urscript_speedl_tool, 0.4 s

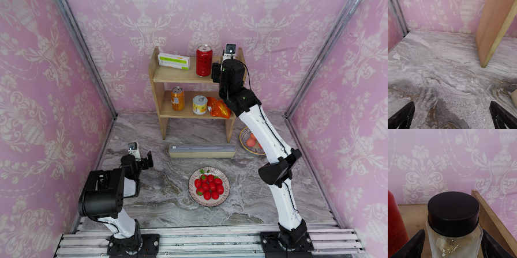R 134 399 687, 10 1 99, 99 -1 -10, 70. L -270 804 515, -4 36 93, 100 -5 6, 94. Camera 885, 0 76 65, 100 0 0

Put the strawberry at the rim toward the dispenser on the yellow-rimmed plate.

speedl(in_tool([-0.008, 0.004, -0.134, 0.00, -0.03, -0.04]), a=5) # right
rq_move(64) # right
speedl(in_tool([0.000, 0.000, 0.000, 0.00, 0.00, 0.00]), a=5) # left
rq_move(0) # left
